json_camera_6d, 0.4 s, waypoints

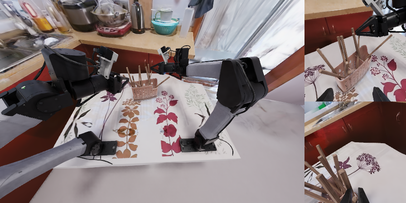R 2 -219 562, -93 -12 33, 35 -47 81, 9. L -135 -107 388, 47 -41 78, 85 44 -28, 52. Camera 563, 3 -58 -82
{"right": {"position": [0.002, -0.219, 0.562], "rotation": [-0.059, -0.872, -0.486, 0.352, -0.474, 0.807], "gripper": 0.009}, "left": {"position": [-0.135, -0.107, 0.388], "rotation": [0.231, -0.799, -0.554, 0.851, 0.443, -0.283], "gripper": 0.052}}

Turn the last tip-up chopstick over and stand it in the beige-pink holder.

{"right": {"position": [0.008, -0.246, 0.533], "rotation": [-0.073, -0.885, -0.460, 0.349, -0.455, 0.820], "gripper": 0.000}, "left": {"position": [-0.135, -0.107, 0.388], "rotation": [0.231, -0.799, -0.554, 0.850, 0.443, -0.284], "gripper": 0.052}}
